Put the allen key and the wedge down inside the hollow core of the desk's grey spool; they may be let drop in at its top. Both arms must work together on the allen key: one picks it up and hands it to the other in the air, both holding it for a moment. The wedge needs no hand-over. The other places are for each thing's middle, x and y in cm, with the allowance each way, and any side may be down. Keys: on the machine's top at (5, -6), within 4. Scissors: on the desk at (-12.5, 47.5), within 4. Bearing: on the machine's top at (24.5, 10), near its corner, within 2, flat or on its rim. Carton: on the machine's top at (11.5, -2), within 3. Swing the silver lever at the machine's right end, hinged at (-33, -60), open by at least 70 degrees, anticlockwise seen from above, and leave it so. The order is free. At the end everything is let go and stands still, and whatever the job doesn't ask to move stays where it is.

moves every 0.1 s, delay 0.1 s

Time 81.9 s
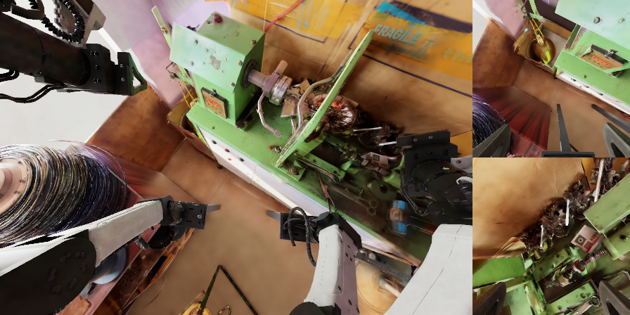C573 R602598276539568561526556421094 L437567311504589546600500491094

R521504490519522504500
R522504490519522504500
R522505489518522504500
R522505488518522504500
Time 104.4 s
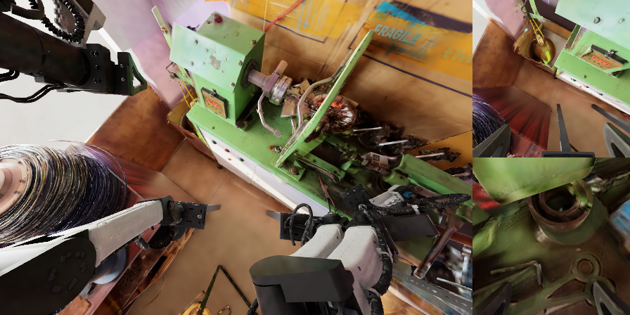C573 R604642253552576540559502419083 L437567311504589546600500491094

R520488509503501491500
R521487509504501491500
R522485509504501490500
R522484509504501490500
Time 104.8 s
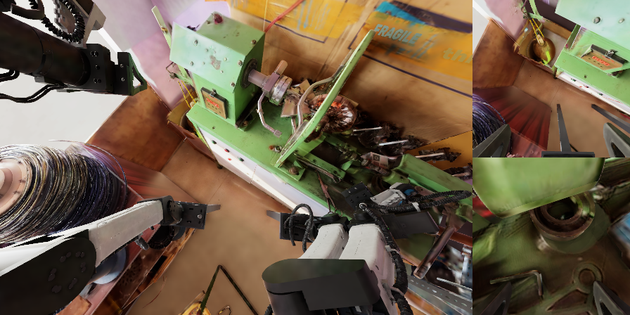C573 R606642255553574541559501420083 L437567311504589546600500491094

R522484509504501490500
R524483510505502489500
R525482510505502489500
R525481510505502488500
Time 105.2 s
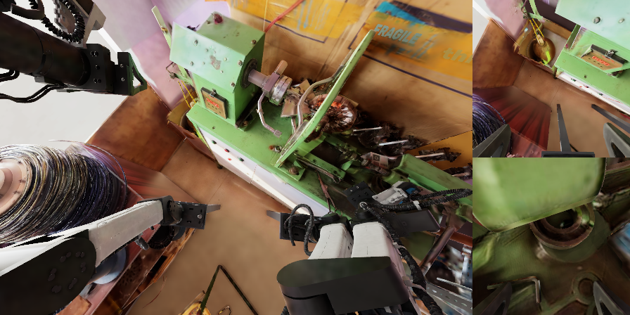C573 R608642256554573541560501420083 L437567311504589546600500491094

R525480510505502488500
R526479510504501488500
R527478510505501488500
R527477510505501487500
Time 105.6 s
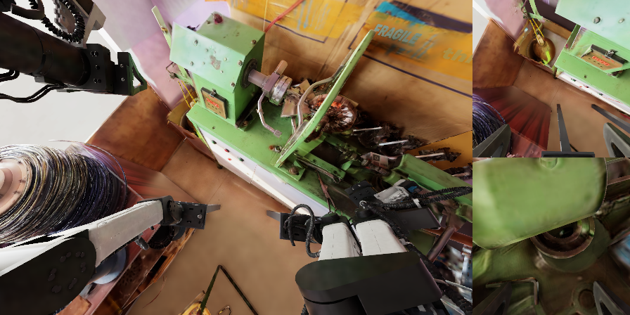C573 R610642257556571542560501420083 L437567311504589546600500491094

R526477510505501488500
R526476510505501488500
R526476511504501487500
R525476510504501488500
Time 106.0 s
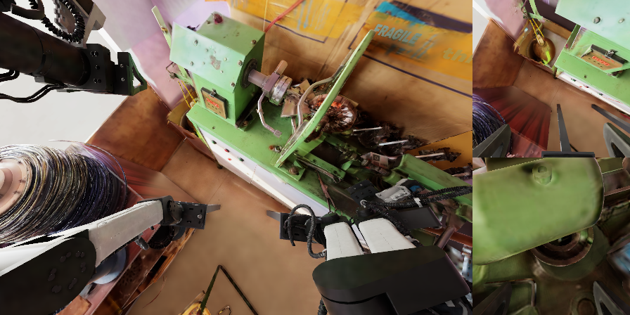C573 R612642258557570543560500420083 L437567311504589546600500491094

R523477509504502488500
R523477507504502489500
R522477507504502489500
R522477506504502489500
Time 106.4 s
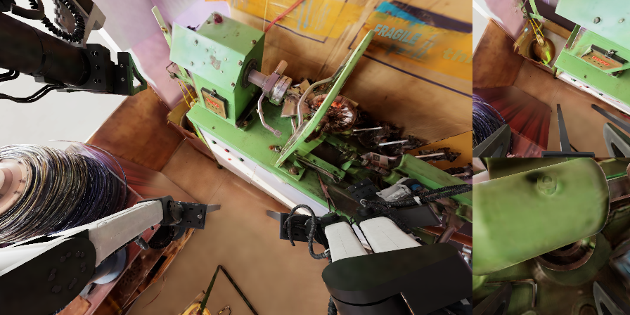C573 R612642259557570543560500420083 L437567311504589546600500491094

R522477506504502489500
R522477506504502489500
R521477506503502489500
R521477506503502489500
R522477506504502489500
R521477506504502489500
R521477506504502489500
R521477506504501489500
R521477506504502489500
R500500500500500500500
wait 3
R503493501501500496500
R505484502504500490500
R506480502505500488500
R508480503504500488500
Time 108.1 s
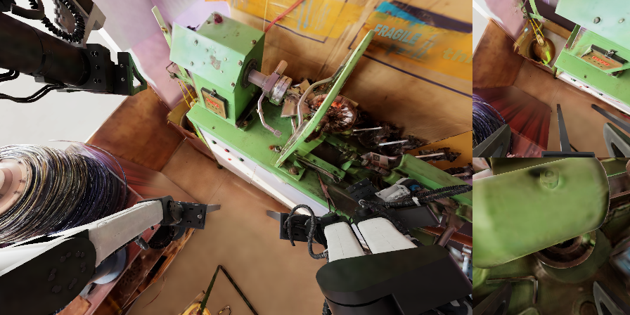C573 R611642258558569543560500420083 L437567311504589546600500491094

R512481504504500490500
R513483504503500491500
R512484504503500492500
R512484504503500492500
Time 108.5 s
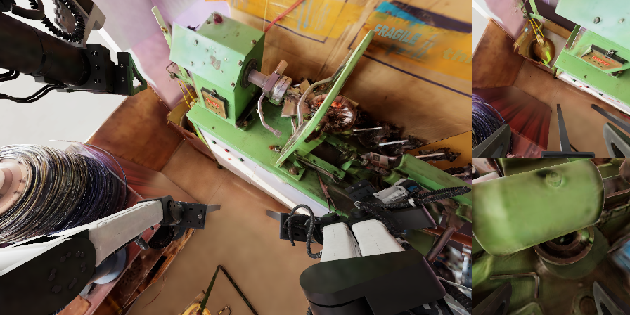C573 R610641258559567544560499420083 L437567311504589546600500491094

R512484504503500492500
R512483505503500491500
R513483505503500491500
R513483504503500491500
R513483504503500491500
R513483504503500491500
R513483505503500491500
R513483505503500491500
R513483504503500491500
R500500500500500500500
hold
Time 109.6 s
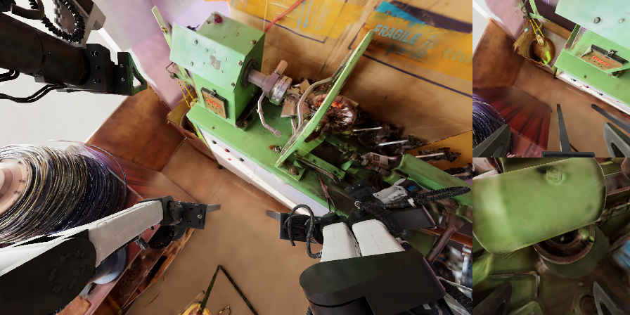C573 R610642258559568544560500420083 L437567311504589546600500491094

R502498500
R503497501
R503497501
R505495502501500497500
R508492503501500496500
R510490504502500495500
R513487505502500494500
R514486505502500493500
R514485505502500493500
R514485505502500493500
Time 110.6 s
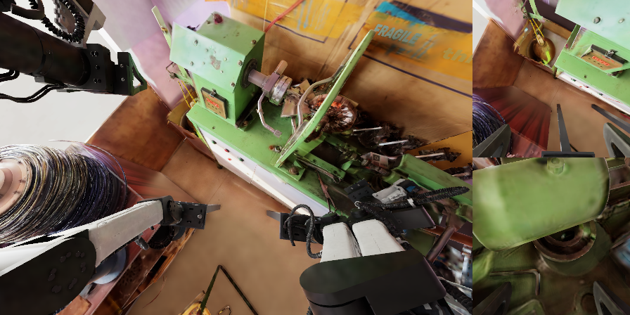C573 R610642258558569544560500420083 L437567311504589546600500491094

R514485505502500493500
R513485505502500493500
R513485505502500493500
R513485505502500493500
R513487505502500494500
R513487505502500494500
R513486505502500494500
R513485505502500493500
R513486505502500493500
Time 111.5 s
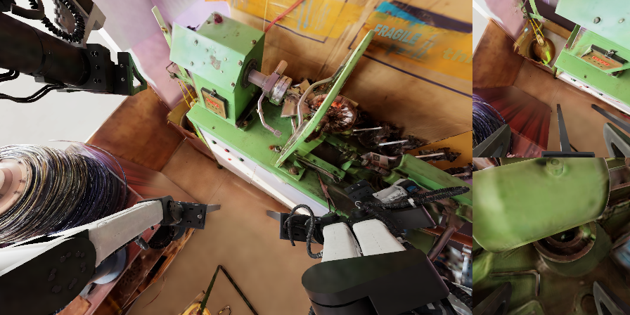C573 R610642258558569544560500420083 L437567311504589546600500491094

R512486505502500494500
R512486505502500494500
R513486505502500493500
R512487504502500494500
R512486505502500494500
R513485505502500493500
R512487505502500494500
R512487504502500494500
R512486505502500494500
R513486505502500493500
R512487505502500494500
R512487505502500494500
R513485505502500493500
R513486505502500493500
R513486505502500493500
R513486505502500493500
R513485505502500493500
R513485505502500493500
R512486504502500493500
R511487504502500494500
R511487504502500494500
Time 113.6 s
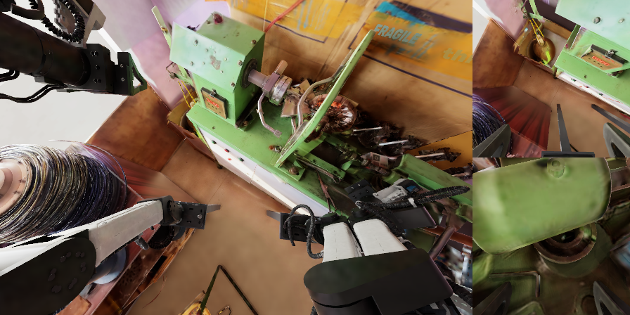C573 R610642258558569544560500420083 L437567311504589546600500491094

R511487504502500494500
R511487504502500494500
R511487504502500494500
R511488504502500494500
R510489503502500495500
R507492502501500496500
R505494501501500497500
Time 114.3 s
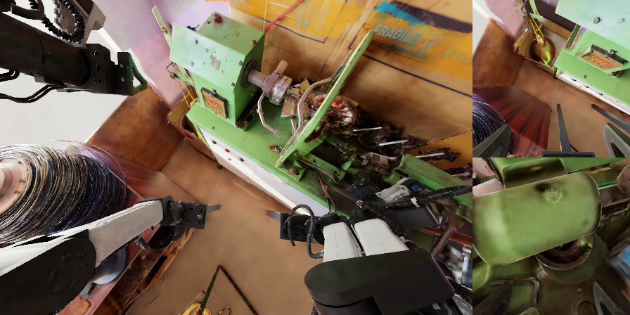C573 R612640259560567544560499420083 L437567311504589546600500491094

R504495501
R504495501
R504495501
R508495502
R515494504501501497500
R518494505
R515494504501502497500
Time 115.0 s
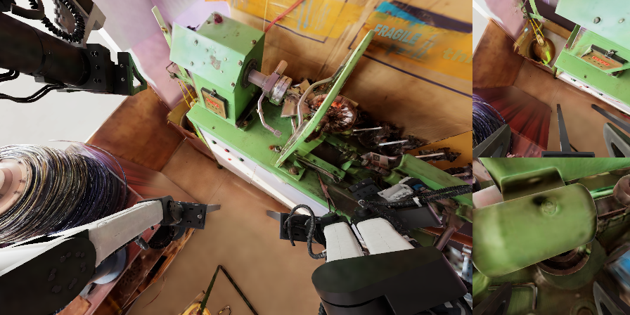C573 R613640259560567544560499420083 L437567311504589546600500491094

R510493502501502497500
R507493501501501497500
R504495501
R503497500
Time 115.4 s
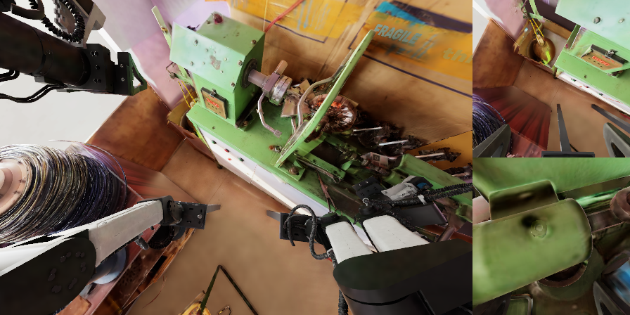C573 R616640260561566544560499420083 L437567311504589546600500491094

R502497500
R502497500
R502497500
R503497500
R502497500
R502497500
R502497500
R502497500
R502497500
R502497500
R504498501
R506499503
R507501503
R507503504
R507502504
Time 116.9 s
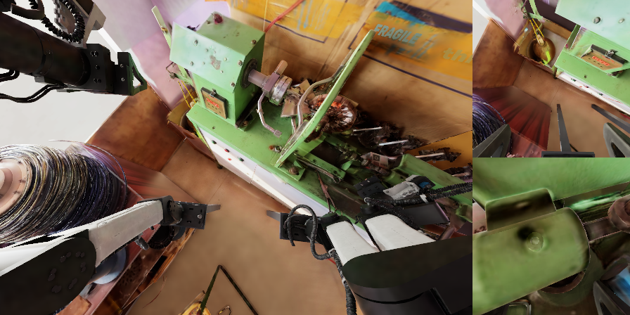C573 R617640260561566544560498420083 L437567311504589546600500491094

R507501505
R507501504
R505503504
R505503503
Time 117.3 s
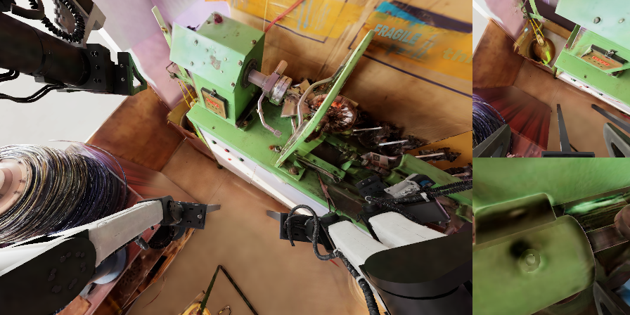C573 R619640261561566544560498420083 L437567311504589546600500491094

R505503503
R504502502
R502501502
hold
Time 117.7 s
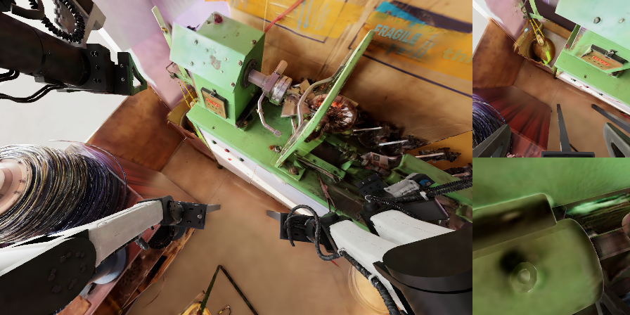C573 R620641262561566544560498420083 L437567311504589546600500491094

hold
hold
hold
R500502500
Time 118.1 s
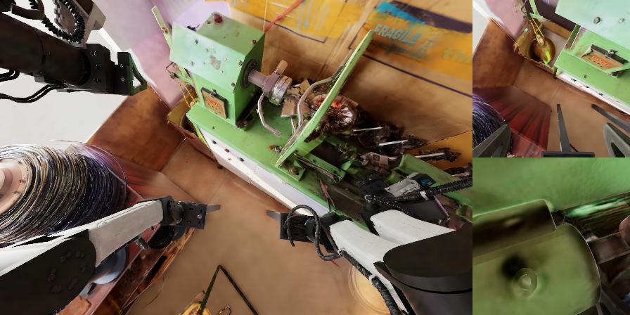C573 R620641262562565544560498420083 L437567311504589546600500491094

R499502500
hold
hold
hold
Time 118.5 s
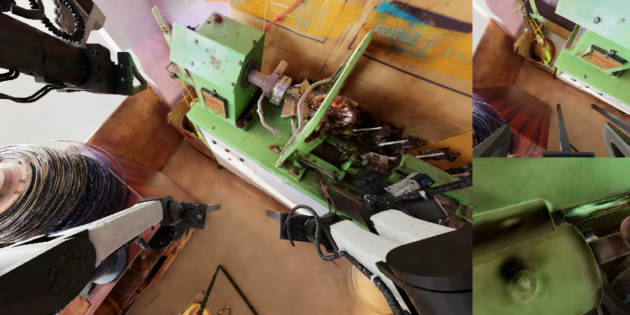C573 R620641262562565544559498419083 L437567311504589546600500491094

R499501500500500500492
R499501500500500500492
R499501499500500500484
R500501499500500500484
R501501497500501500484
